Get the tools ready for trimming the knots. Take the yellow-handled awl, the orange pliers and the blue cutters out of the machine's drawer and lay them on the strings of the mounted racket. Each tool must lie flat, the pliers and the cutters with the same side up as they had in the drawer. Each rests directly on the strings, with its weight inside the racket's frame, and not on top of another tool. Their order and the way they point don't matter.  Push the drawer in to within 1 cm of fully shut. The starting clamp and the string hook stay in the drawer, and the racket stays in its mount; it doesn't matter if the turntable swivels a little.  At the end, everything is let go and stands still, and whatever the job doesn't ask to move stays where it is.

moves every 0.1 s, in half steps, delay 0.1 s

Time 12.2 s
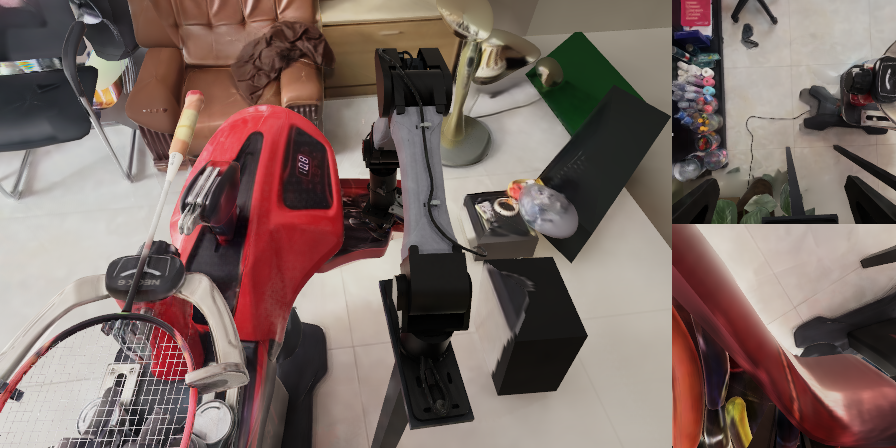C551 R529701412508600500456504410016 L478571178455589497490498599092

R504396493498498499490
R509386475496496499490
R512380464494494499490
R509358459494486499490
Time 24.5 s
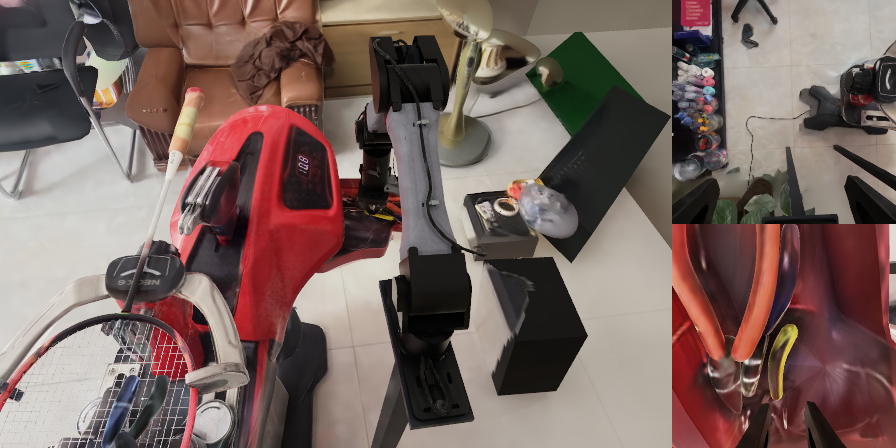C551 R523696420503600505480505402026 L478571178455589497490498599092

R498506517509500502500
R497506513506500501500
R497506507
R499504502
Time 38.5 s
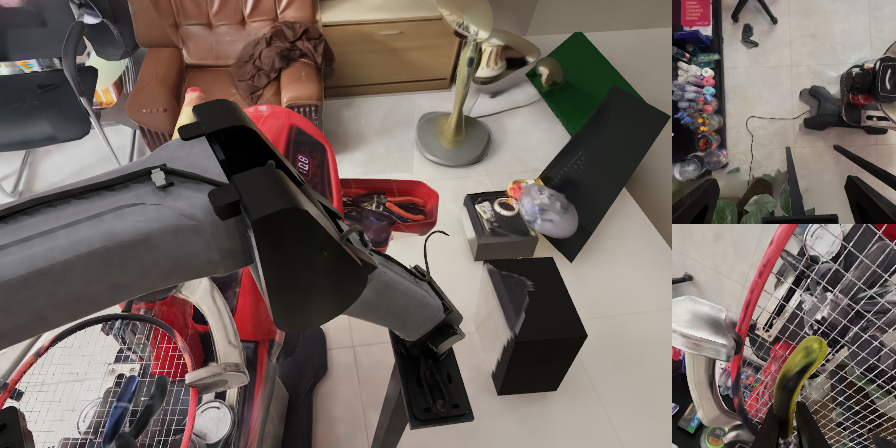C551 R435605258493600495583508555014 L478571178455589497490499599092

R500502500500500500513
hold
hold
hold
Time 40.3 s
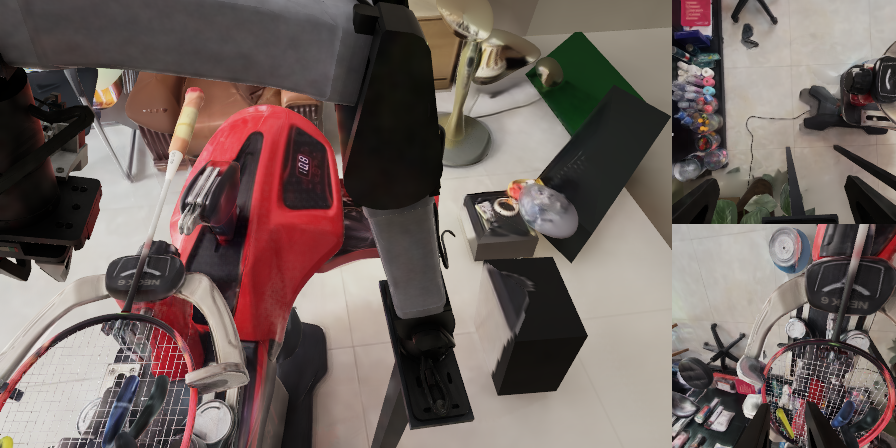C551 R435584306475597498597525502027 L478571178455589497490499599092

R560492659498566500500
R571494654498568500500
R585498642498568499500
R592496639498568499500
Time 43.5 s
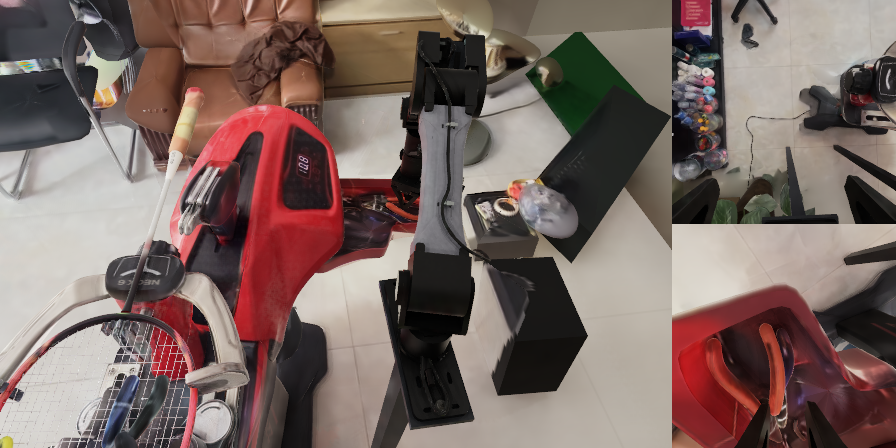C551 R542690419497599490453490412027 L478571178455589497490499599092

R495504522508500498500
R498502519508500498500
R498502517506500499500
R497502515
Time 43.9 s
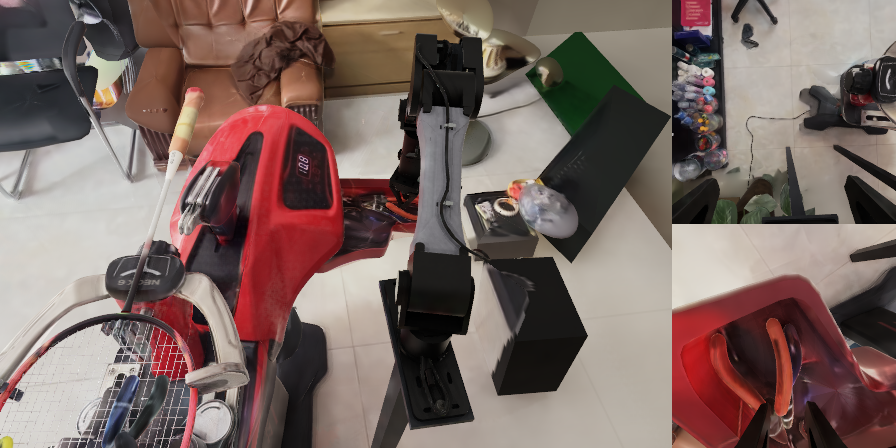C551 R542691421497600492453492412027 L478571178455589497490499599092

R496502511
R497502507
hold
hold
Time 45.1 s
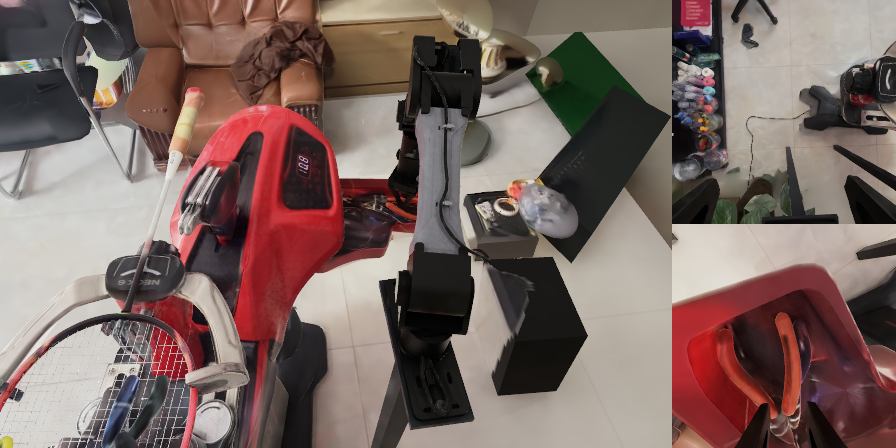C551 R542693422498600495453495412027 L478571178455589497490499599092

R498528499
R499528502504498499500
R499524504
R499524504
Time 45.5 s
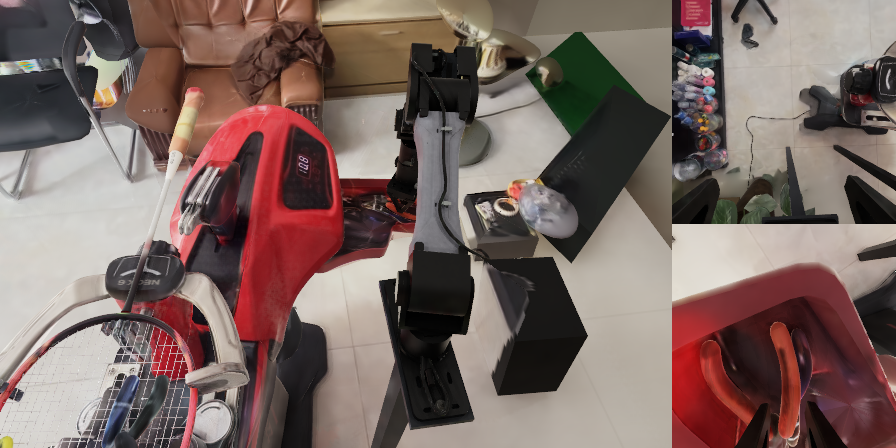C551 R541698422499600495453495412027 L478571178455589497490499599092

R498522500
R498522499502498501500
R496514501
R497506503
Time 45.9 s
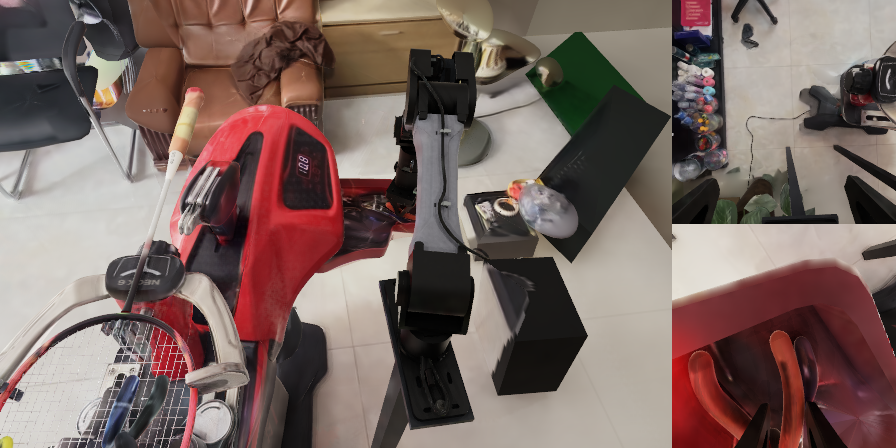C551 R541701422499600496453496412027 L478571178455589497490499599092

R496502501
R496502499
R497502497
R497502497
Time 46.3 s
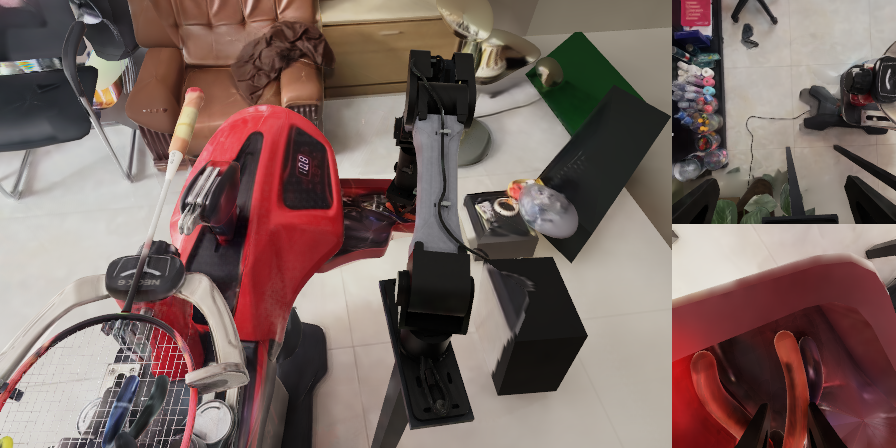C551 R542701423499600497453497412027 L478571178455589497490499599092

R497502497
R497502495
R497502495
R497502495
R497502495
R497502495
R497502495
R497500495
R498500499500500500482
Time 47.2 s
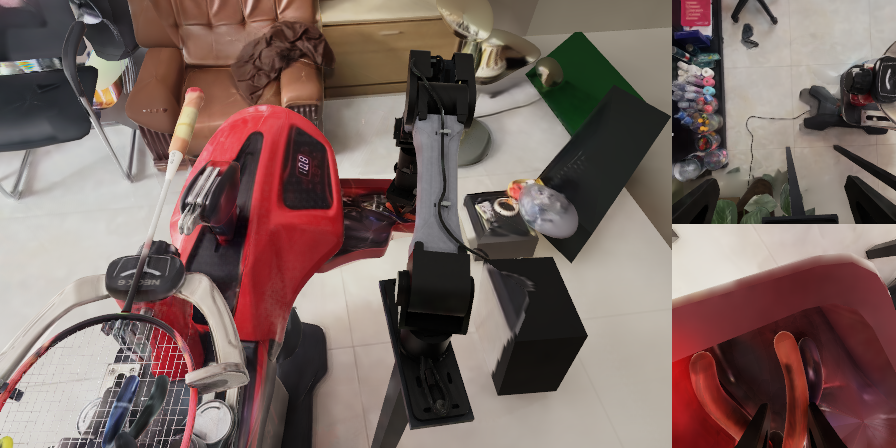C551 R541701422499600497454497411027 L478571178455589497490499599092

R498500500500500500482
R499498504500500502490
R497498503
R499498502
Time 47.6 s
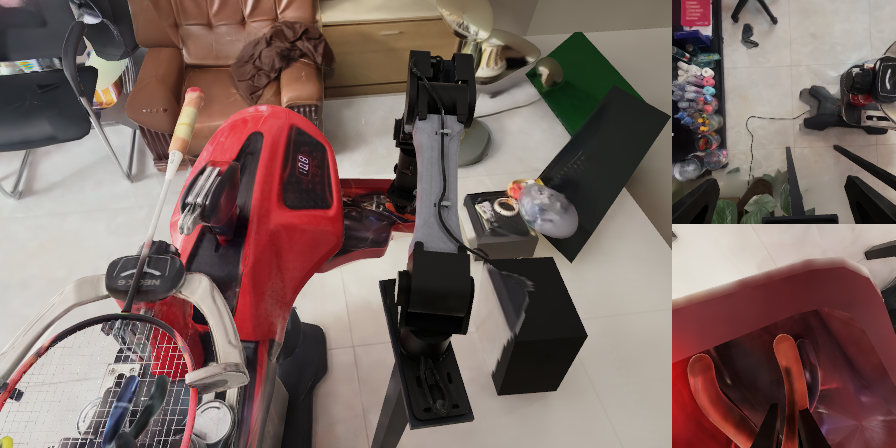C551 R541702422499600497454497411013 L478571178455589497490499599092

hold
R499498502500500500487
hold
hold
hold
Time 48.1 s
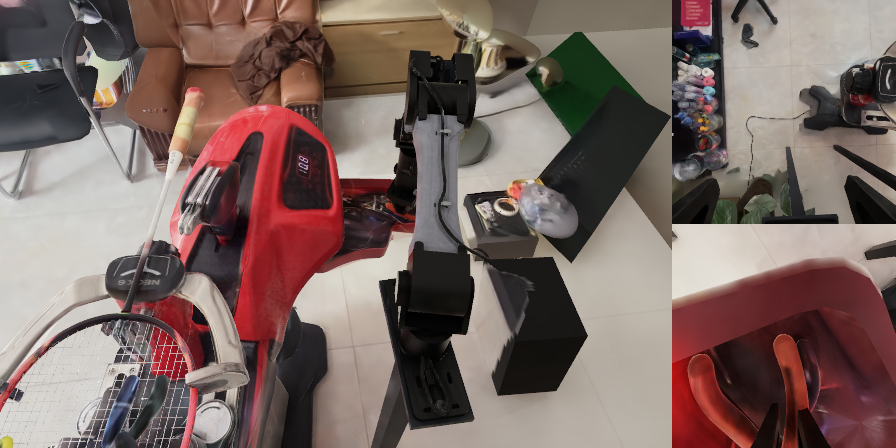C551 R541701422499600497454497411013 L478571178455589497490499599092

hold
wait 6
R501470506
R503442514502500500490
R503430514
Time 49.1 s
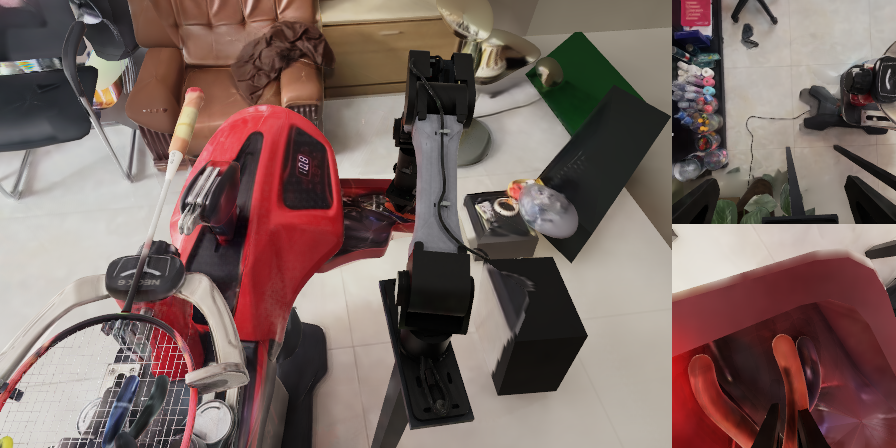C551 R541701422499600496454496411013 L478571178455589497490499599092

R504416518502502500490
R505396519506500499490
R504382518508500498490
R508370506510498500490
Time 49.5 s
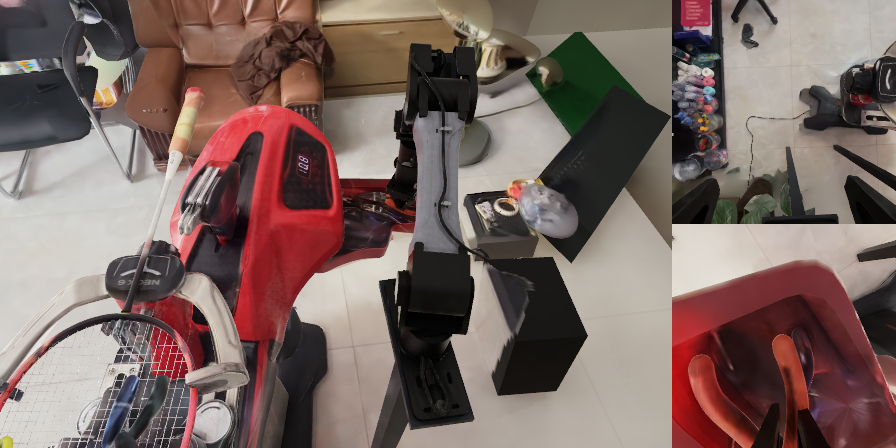C551 R541694422499600495454495411013 L478571178455589497490499599092

R513368493508496498490
R504354474508490498490
R496342466508484498490
R472328457510478498490
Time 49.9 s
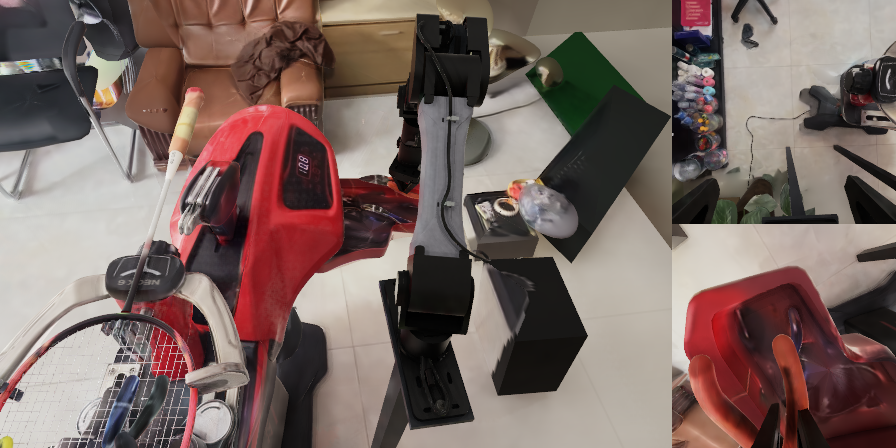C551 R541679420499600497457497410013 L478571178455589497490499599092

R452320462512472497490
R429326459512468497490
R417336452512464497490
R418346441510466498490
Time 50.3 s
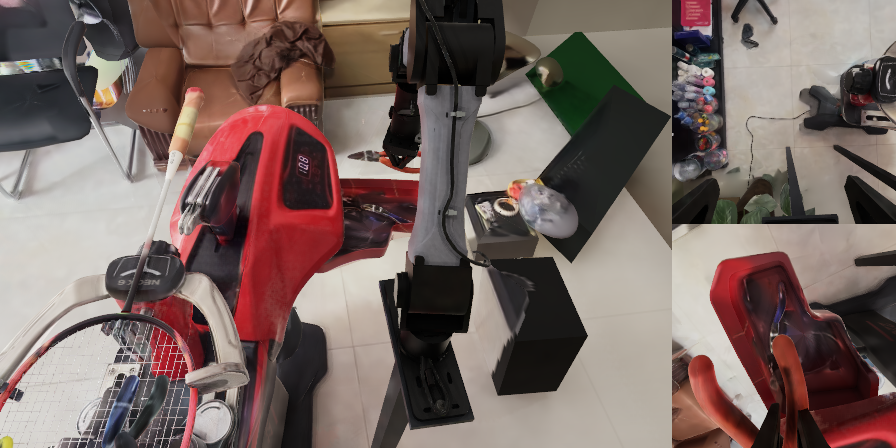C551 R532654415499600503470503405013 L478571178455589497490499599092

R423350436508466498490
R421354434508466498490
R416358431508464498490
R403370426506460499490
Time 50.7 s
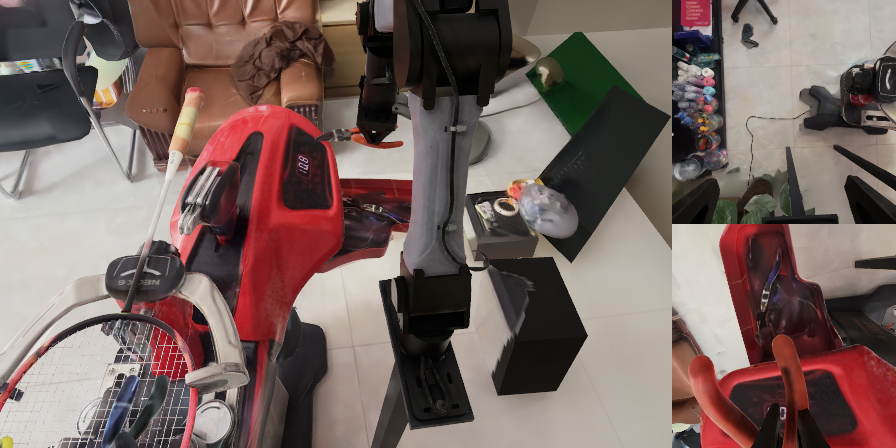C551 R517633407498600507489507401013 L478571178455589497490499599092

R395380428508456500490
R387388428509452502490
R384394426511452502490
R388394417511450504490
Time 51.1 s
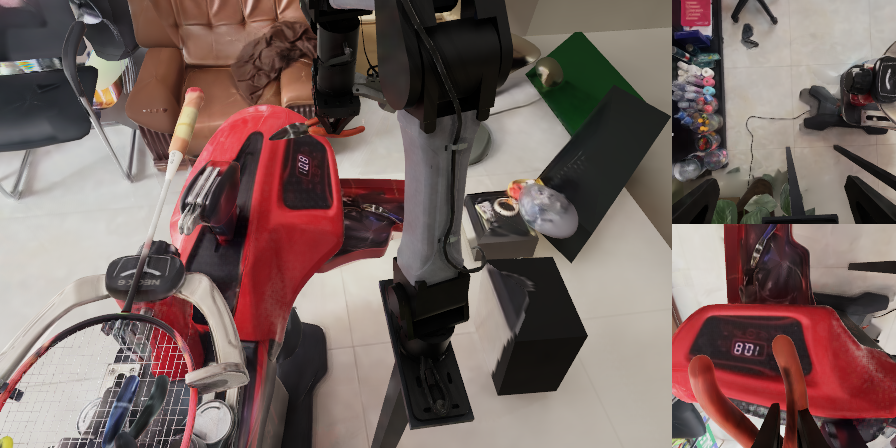C551 R497618396496600507514508401013 L478571178455589497490499599092

R392394408511450504490
R402390398512450506490
R407388392512450507490
R417390384512450507490
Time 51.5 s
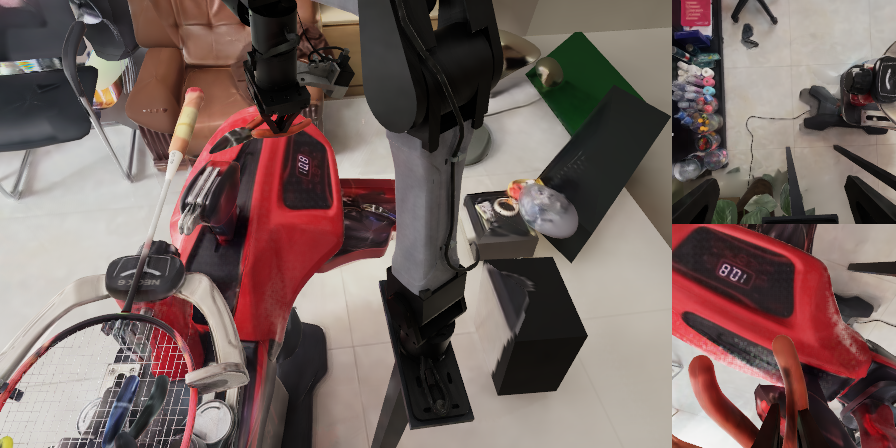C551 R476606381493599507543510410013 L478571178455589497490499599092

R424394378512450507490
R433402370510448508490
R438410367511448510490
R443424361509446510490
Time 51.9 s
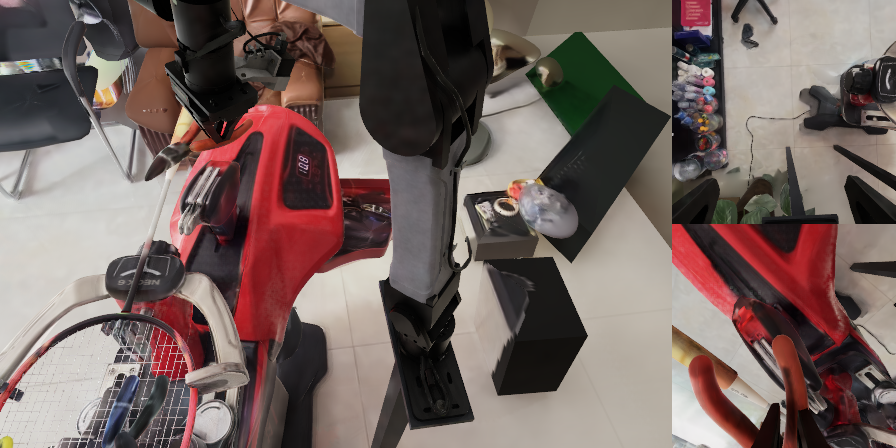C551 R458593357488599507571513430013 L478571178455589497490499599092

R444436357507446511490
R451444353507446511490
R455452352505446513490
R467458350505446511490
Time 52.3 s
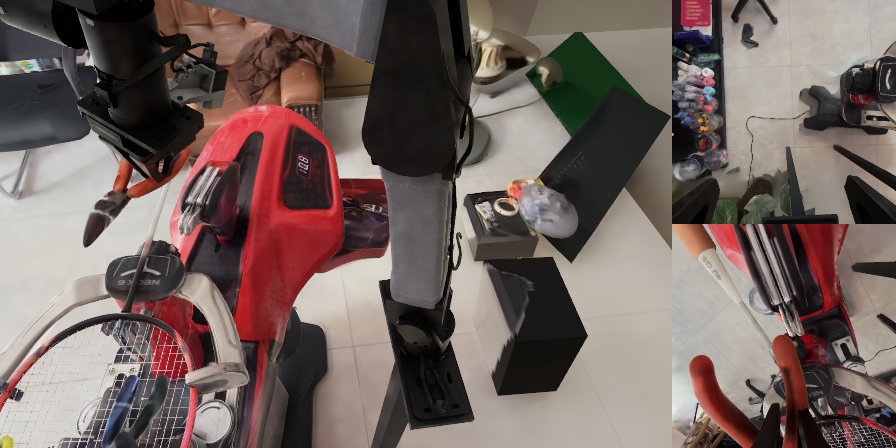C551 R448587331485599503589515458013 L478571178455589497490499599092

R473462350503448512490
R485466347503448512490
R491474348502448510490
R501486356501452506490
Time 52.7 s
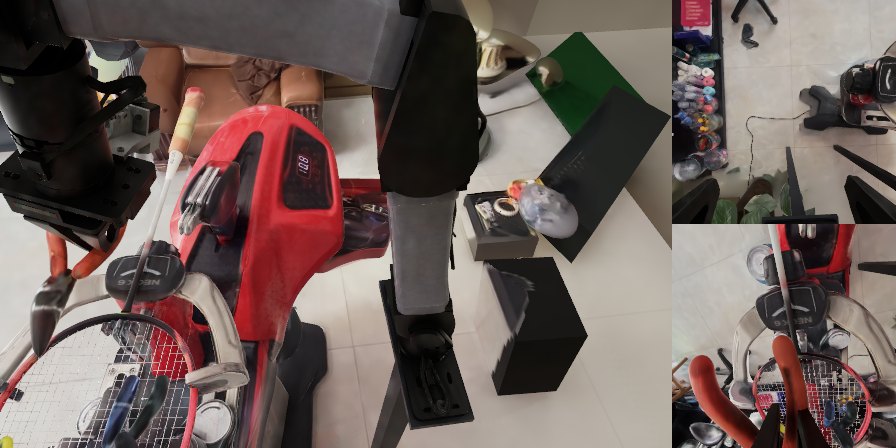C551 R445583303482598498598518488013 L478571178455589497490499599092

R506492367501456504490
R500514403503468497490
R492532432504478493490
R482542467506490488490
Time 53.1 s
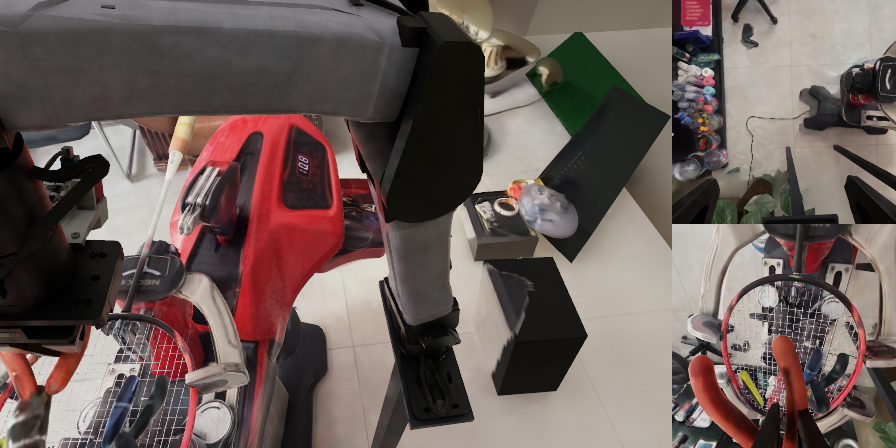C551 R446586284486599495598515510013 L478571178455589497490499599092

R481542488506498490490
R483518498
R490498502
R492486502500500508490
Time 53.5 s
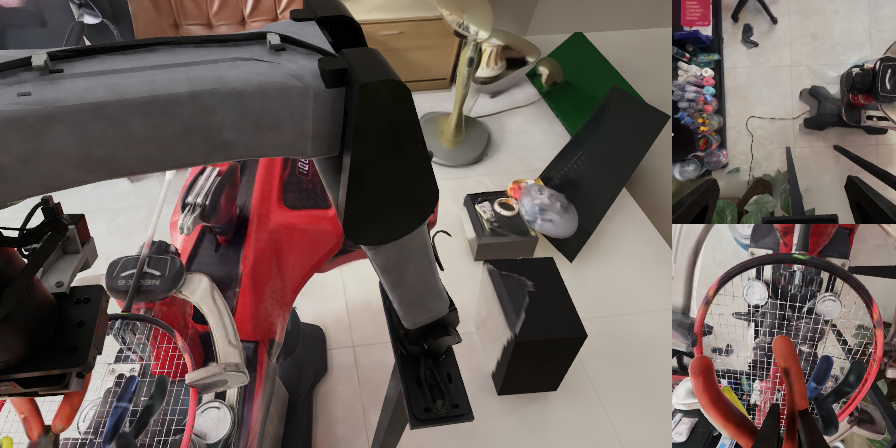C551 R445594281495600497599505513013 L478571178455589497490499599092

R494484501498500509490
R494484501498500509490
R492484502500500508490
R492484502500500508490
R494484501500500508490
R495488503499500506490
R497490503
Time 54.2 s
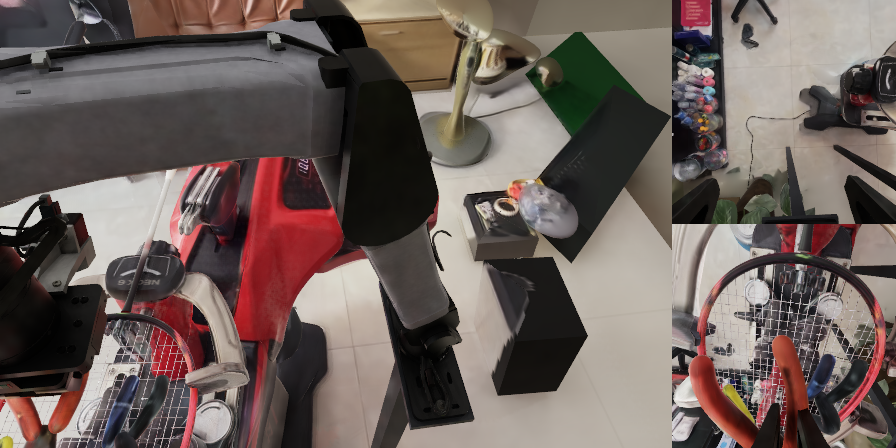C551 R444593281494600497599506513013 L478571178455589497490499599092

R497490503
R497490503
R497490503
R497494503
R496498501
R494500501
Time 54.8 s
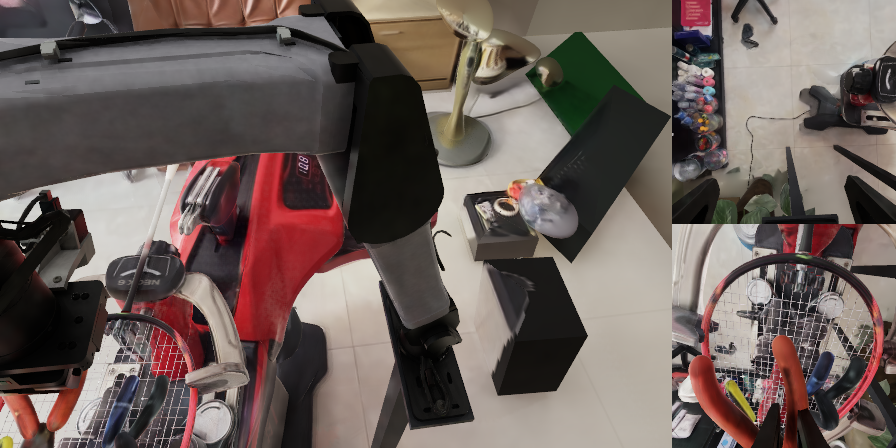C551 R444592281493600497599508513013 L478571178455589497490499599092

R497502503
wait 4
R496520501503500493490
R494538499504500489490
R491550498505500485490
R489562496506500480490
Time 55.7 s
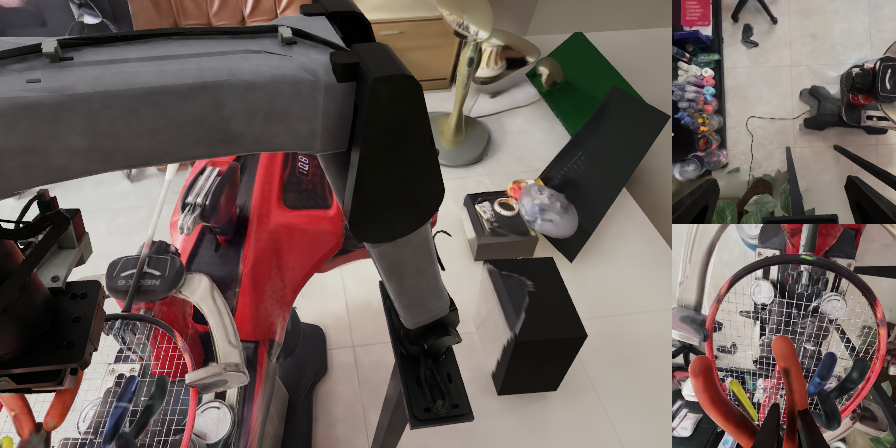C551 R444592281492600497599508513012 L478571178455589497490499599092

R491570496507500478490
R491566496508500480490
R495548497505500485490
R498536500503500487490
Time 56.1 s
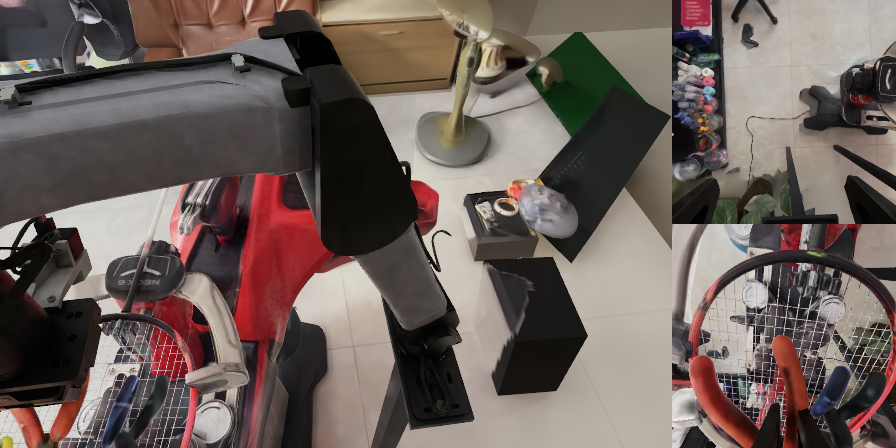C551 R442598280498600499599502514012 L478571178455589497490499599092

R500528500504502489490
R502528500504500489490
R502528500504500489490
R502528500504502489490
R502522500502502491490
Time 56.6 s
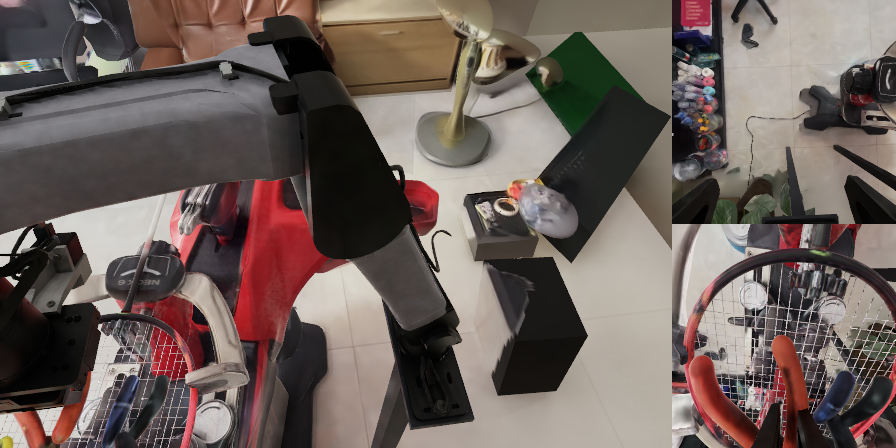C551 R442601280501600500599499514012 L478571178455589497490499599092

R504512501501502494490
R504502501
R504500501
R504500501
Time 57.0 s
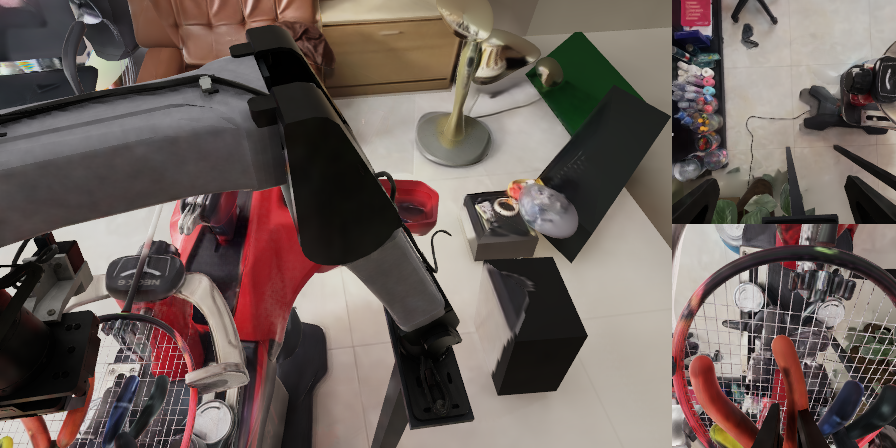C551 R442602280502600500599498514012 L478571178455589497490499599092

R504500501
R504500501
R504500501
R504500501
R504500501
R504500501
R504500501
R504500499500500498514
R502500500500500500514
R502500500500500500512
hold
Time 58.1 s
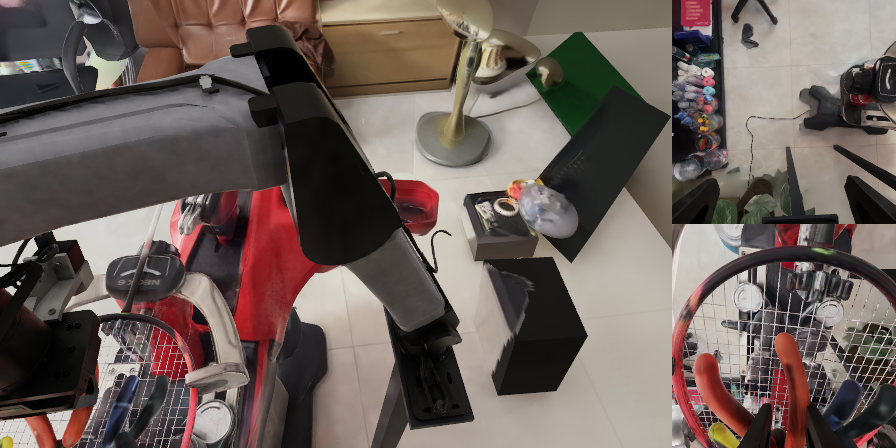C551 R442602280503600500599497514025 L478571178455589497490499599092

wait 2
R509468502496500509500
R513436503494500520500
R520408508490500529500
R527388510488500536500
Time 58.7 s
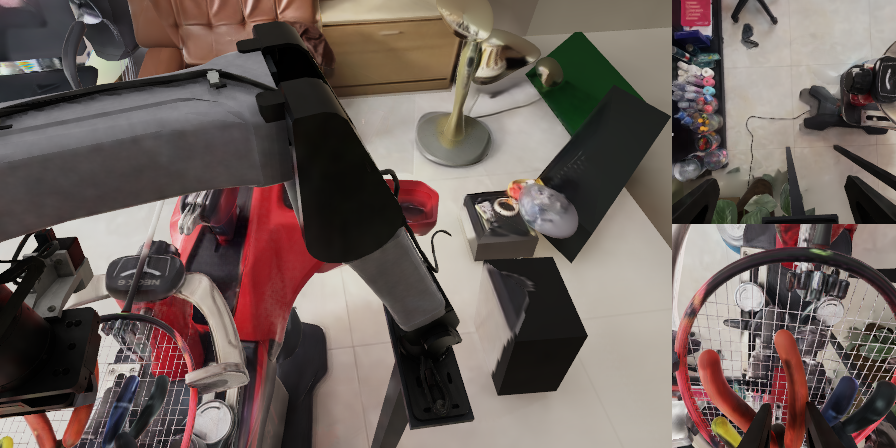C551 R442599280500600499599500513025 L478571178455589497490499599092

R528386541490510535500
R522398569491520533500
R511434617495536522500
R502462648497546515500
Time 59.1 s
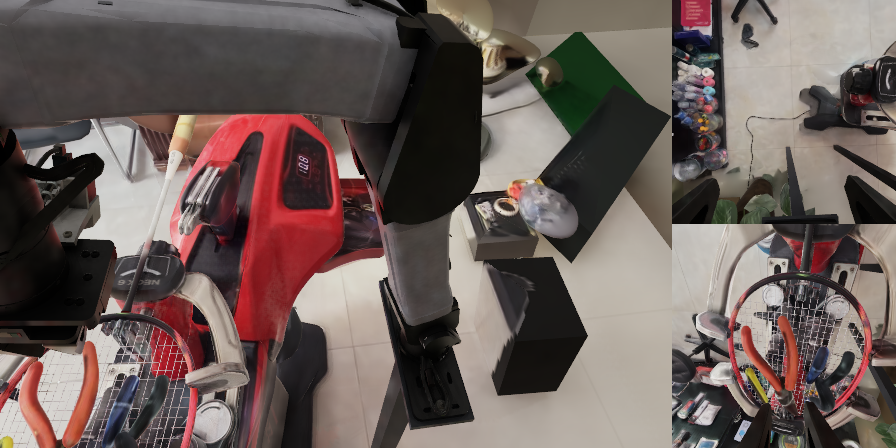C551 R445580290479598495598521503025 L478571178455589497490499599092

R505490663499552506500
R510506664501554504500
R522508657501552504500
R530504655501552506500
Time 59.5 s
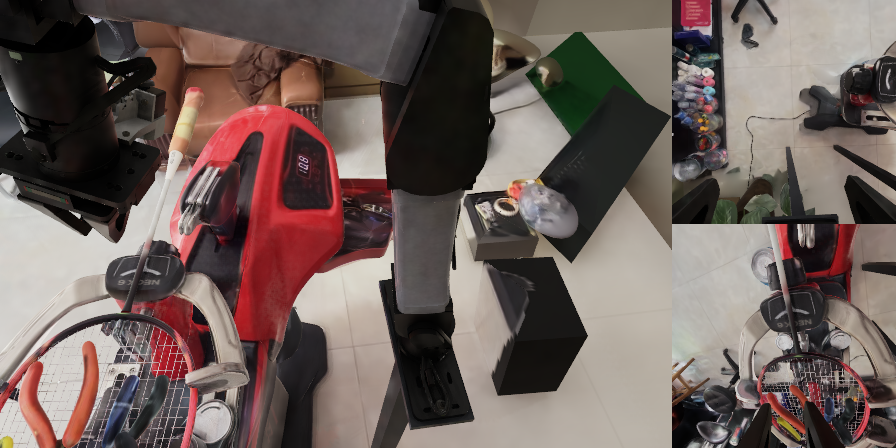C551 R447581315480598501595520475025 L478571178455589497490499599092

R538502653502552508500
R544506652502554508500
R553518648502552508500
R558524645502550508500
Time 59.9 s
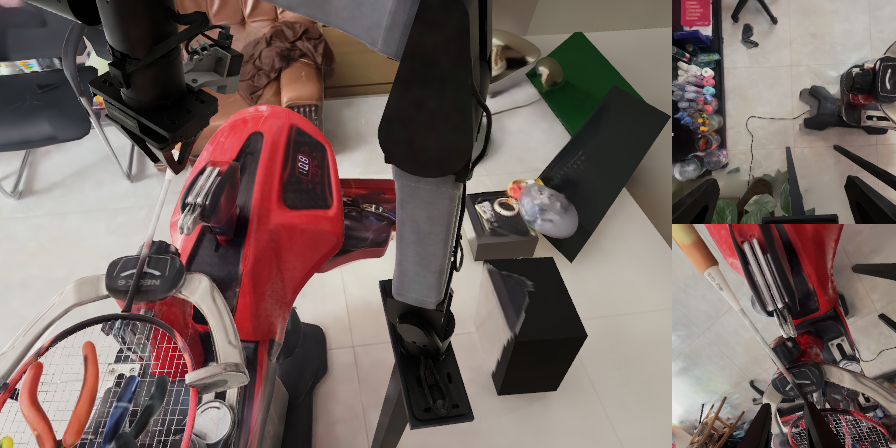C551 R456584342485599506582515445025 L478571178455589497490499599092

R563538639500548510500
R563546637501546512500
R565560631501542514492
R567566628501538514492
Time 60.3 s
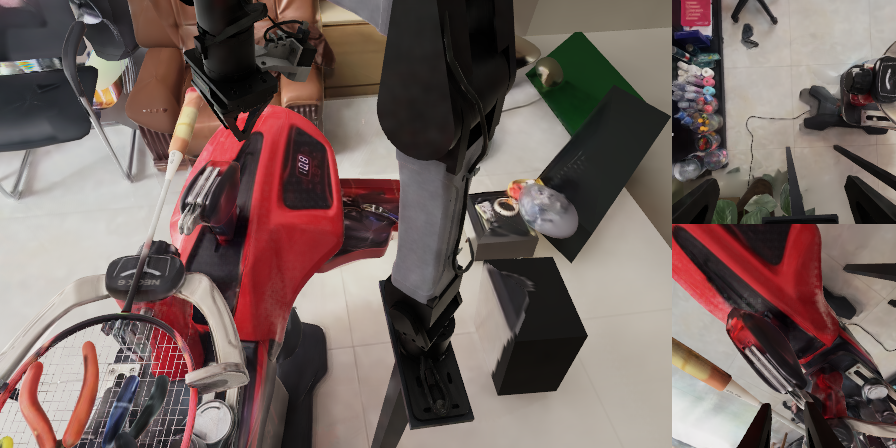C551 R472594367491599506556510418022 L478571178455589497490499599092

R574570622504536516491
R579572619504536516500
R590578612504536516494
R597578607506534515500
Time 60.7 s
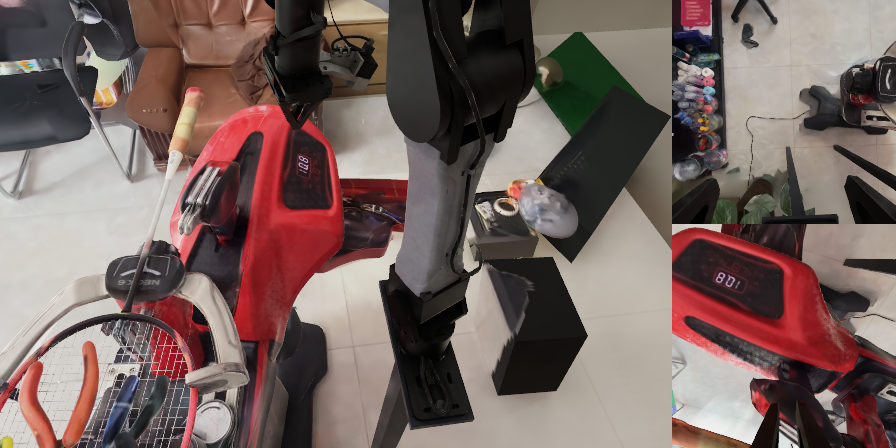C551 R488603382490599505534509406013 L478571178455589497490499599092

R605576597508534515500
R612574591508534515500
R618576581509534514500
R624580574509532514500
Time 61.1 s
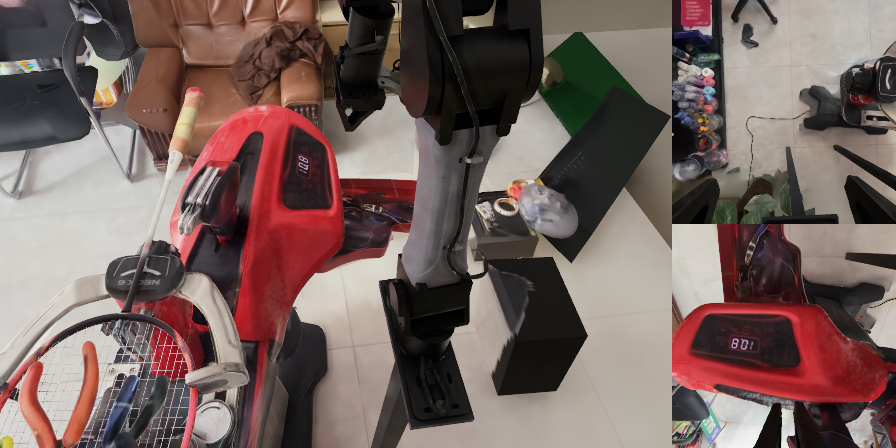C551 R509615394487599506508507401011 L478571178455589497490499599092

R621590562508526517495
R620598556508522519495
R608614551508514525493
R598626549509506531500
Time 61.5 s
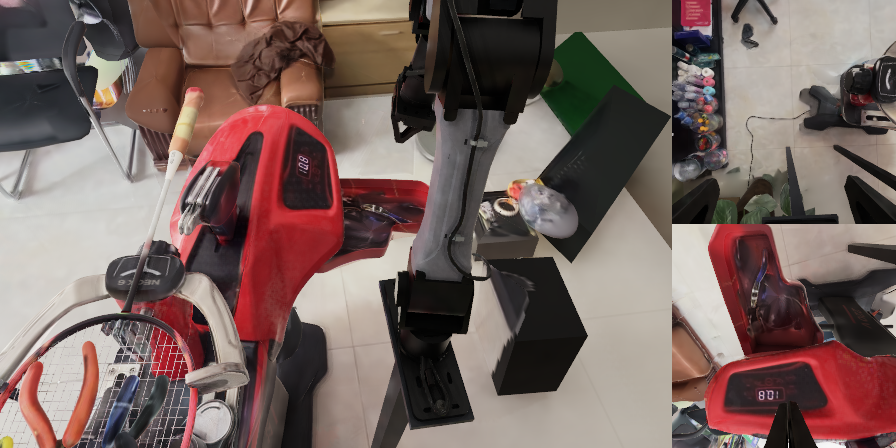C551 R535631401481598506483502402000 L478571178455589497490499599092

R589636547514498534500
R582638544517494537500
R583632548525492537500
R586624554531492536500
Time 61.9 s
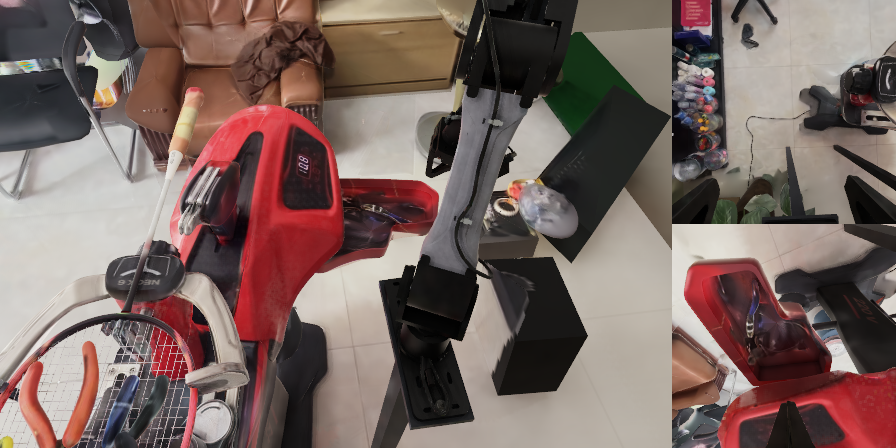C551 R551656403464593503476494403000 L478571178455589497490499599092

R584624552532492533500
R578626545532494532500
R556622545529492526500
R535614543525492521500
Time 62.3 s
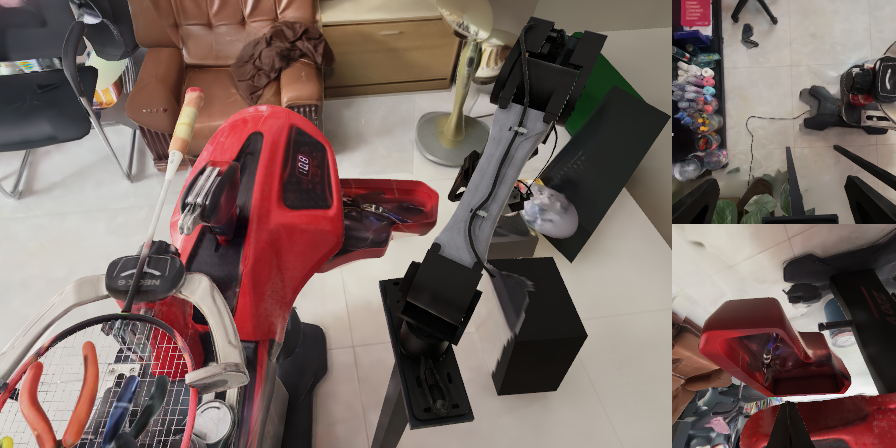C551 R567678407450586511474497404000 L478571178455589497490499599092

R509606549522492515500
R496600552519492512500
R476586549514494509500
R461576542512494506500
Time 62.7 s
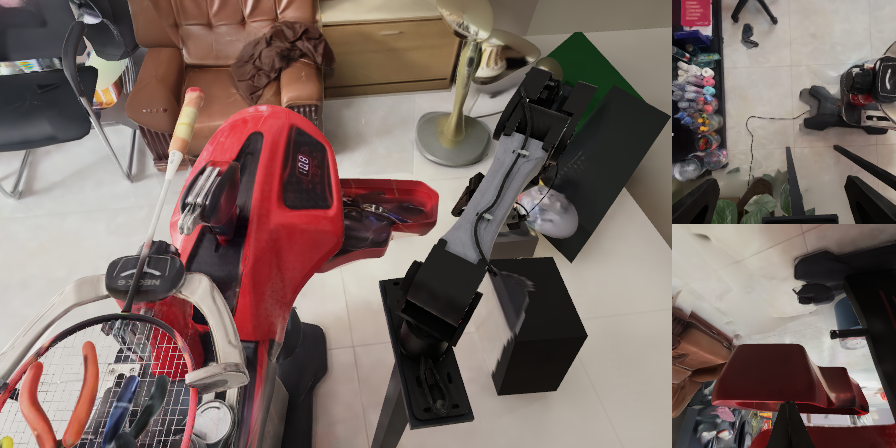C551 R570694412446583515474501403000 L478571178455589497490499599092

R440546533510494506500
R432524532511496504500
R429510529511496504500
R429506521510498506500
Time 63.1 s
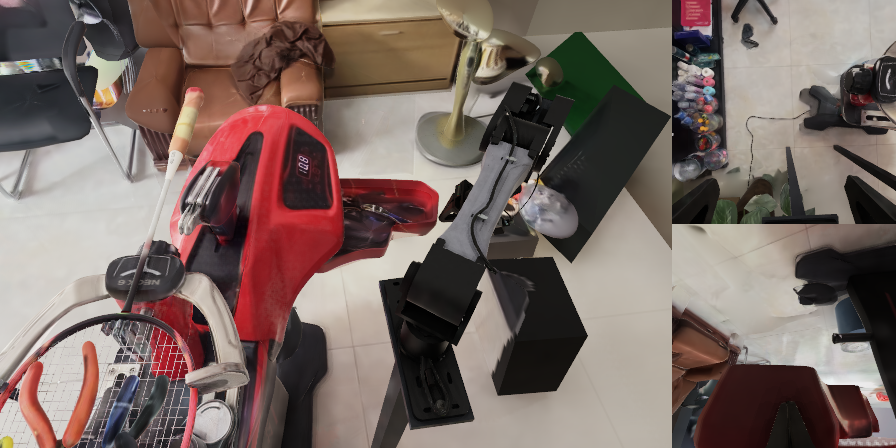C551 R563702415445582514477501403000 L478571178455589497490499599092

R419494531512496506500
R400484538514492507500
R372476542512488509500
R357470546513486511500
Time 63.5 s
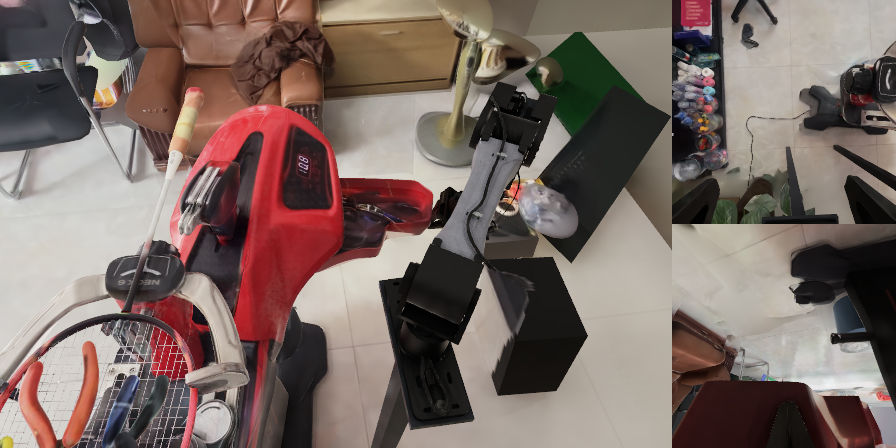C551 R555705414445583512477500403000 L478571178455589497490499599092

R353468547513486513500
R356466544514488515500
R360464543516490517500
R360462543517490519500
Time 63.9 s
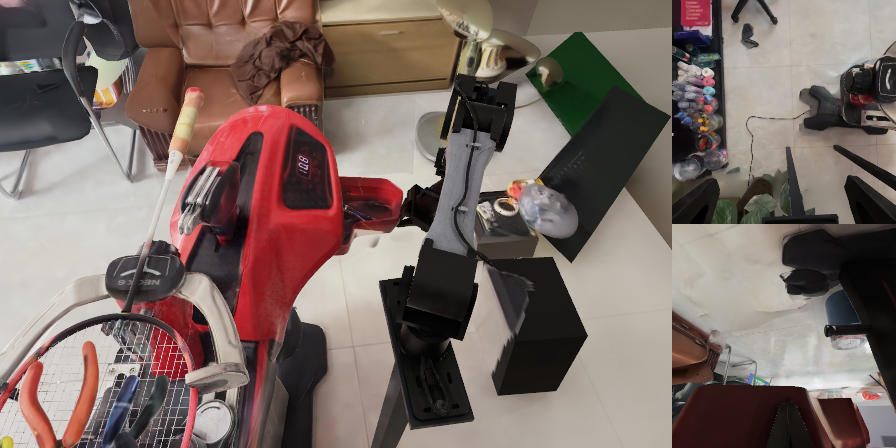C551 R534706416444583506485498401000 L478571178455589497490499599092

R364462542515490521500
R368460541515490521500
R382460540515492521500
R392460540518494523500
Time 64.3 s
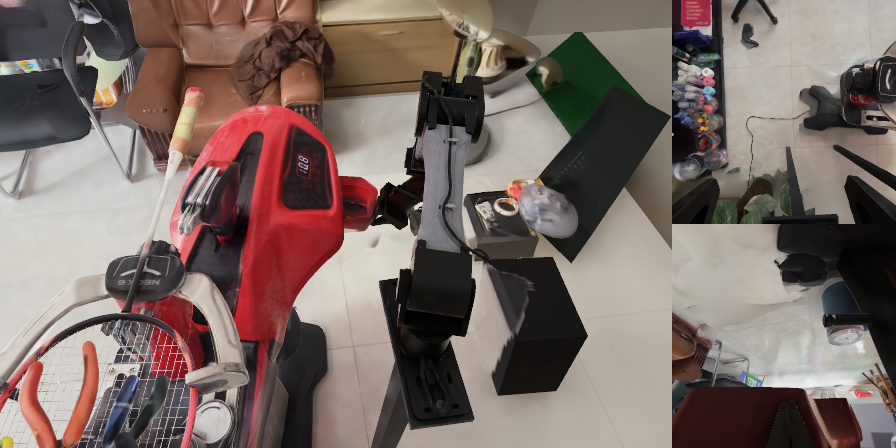C551 R521706417443582504489497401000 L478571178455589497490499599092

R408460538517494521500
R418460538517494521500
R422460537517494521500
R422460537519494520500
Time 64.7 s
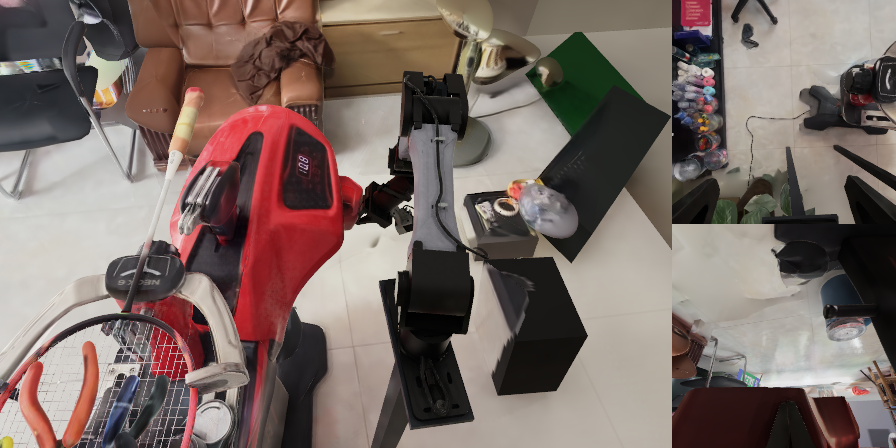C551 R513706418442581502490496401000 L478571178455589497490499599092

R431460537519494520500
R440460534519494520500
R448460533519494520500
R454460531519494520500
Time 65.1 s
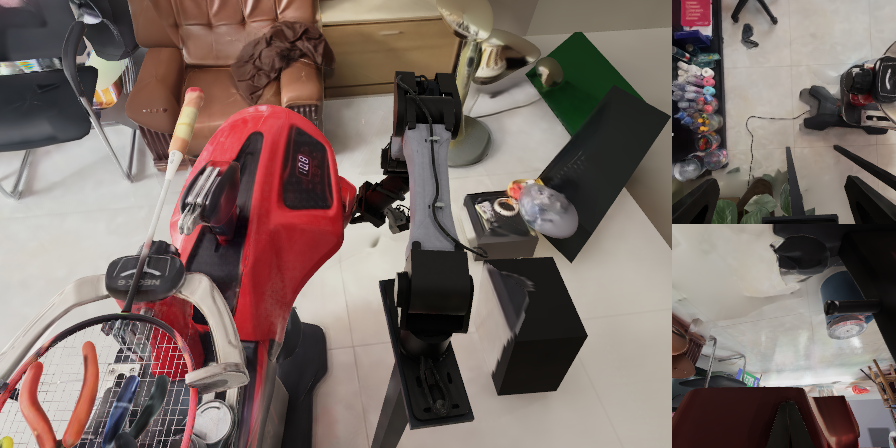C551 R510706418442581502490495401000 L478571178455589497490499599092

R454462531519494518500
R454462531519494518500
R458462530519494518500
R464462529516494517500
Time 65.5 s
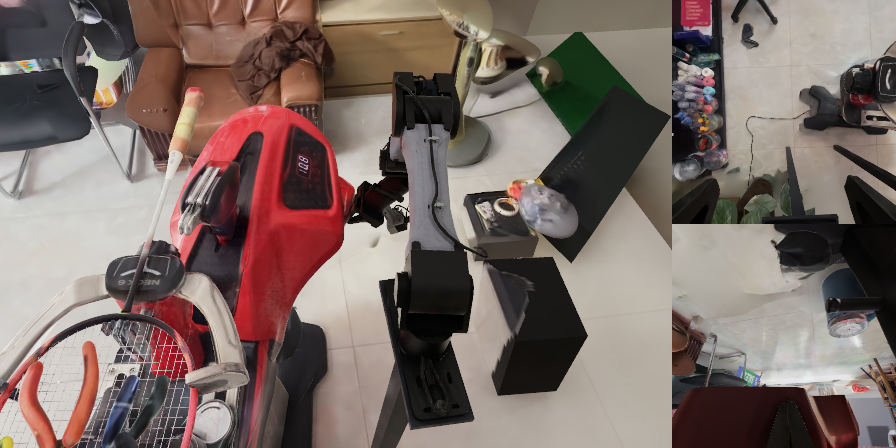C551 R507706419440580503491497400000 L478571178455589497490499599092

R475466526513496513500
R489474521508498508500
R489474521508498508500
R489474521508498508500
